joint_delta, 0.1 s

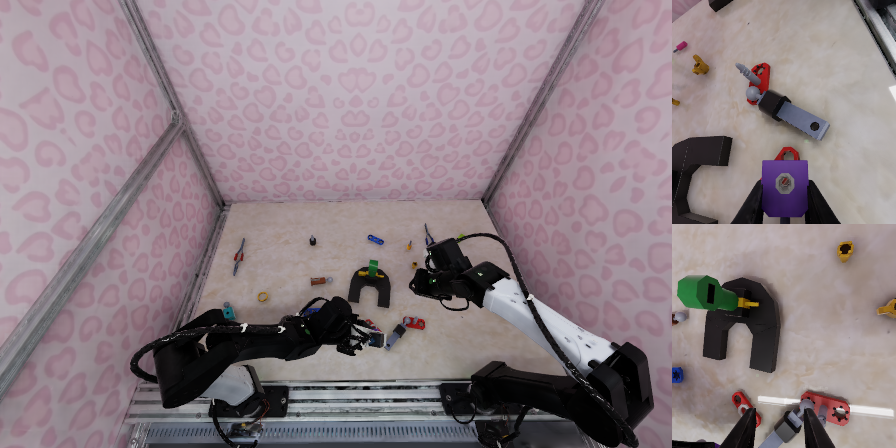R joints 27 68 52 -44 -3 36, 257 -161 145, 40 28 -87, -7 -94 -34, 31. L joints -58 80 27 15 14 45, 152 -20 69, 19 -77 -61, -90 12 -43, 27. Camera -133 67 872, 66 0 -75, -1 -100 -1

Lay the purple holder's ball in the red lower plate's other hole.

R501449475530448355499 L526523517568535646473
